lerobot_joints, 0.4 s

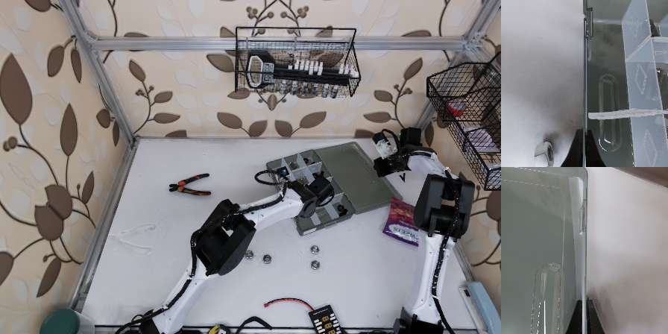R joints -13 141 115 -33 -15 -31, 583 -391 17, 52 15 -84, 36 -93 6, 4. L joints -51 137 112 -49 -35 -68, 411 -38 47, 59 17 -78, 37 -93 7, 3. Camera -121 64 881, 63 2 -78, 1 -100 -1
{"right_j1.pos": -12.9, "right_j2.pos": 141.3, "right_j3.pos": 114.5, "right_j4.pos": -33.3, "right_j5.pos": -14.9, "right_j6.pos": -30.7, "right_grip.pos": 4, "left_j1.pos": -51.1, "left_j2.pos": 136.9, "left_j3.pos": 112.5, "left_j4.pos": -48.7, "left_j5.pos": -35.1, "left_j6.pos": -67.8, "left_grip.pos": 3}

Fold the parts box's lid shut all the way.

{"right_j1.pos": -10.9, "right_j2.pos": 141.9, "right_j3.pos": 119.3, "right_j4.pos": -35.6, "right_j5.pos": -11.7, "right_j6.pos": -33.1, "right_grip.pos": 0, "left_j1.pos": -51.7, "left_j2.pos": 139.0, "left_j3.pos": 116.5, "left_j4.pos": -52.3, "left_j5.pos": -35.9, "left_j6.pos": -72.6, "left_grip.pos": 0}
